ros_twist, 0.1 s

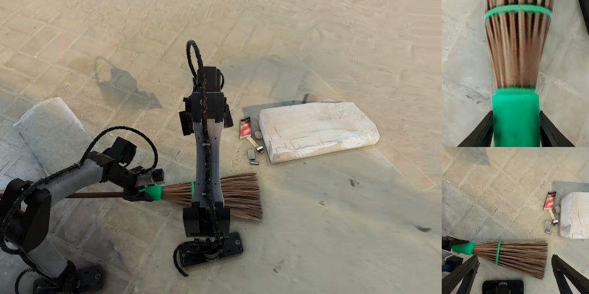R 279 -271 308, 46 -2 -89, -1 -100 2, 93. L 218 -63 67, -14 -50 -85, -98 19 4, 52. Camera -259 -182 1061, 51 -13 -85, -24 -97 1

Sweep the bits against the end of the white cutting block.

right_twist: {linear: {x: 0.000, y: 0.000, z: 0.000}, angular: {x: 0.00, y: 0.00, z: 0.00}}
right_gripper: {position: 0.093}
left_twist: {linear: {x: 0.023, y: 0.138, z: -0.023}, angular: {x: -0.11, y: -0.12, z: -0.02}}
left_gripper: {position: 0.047}
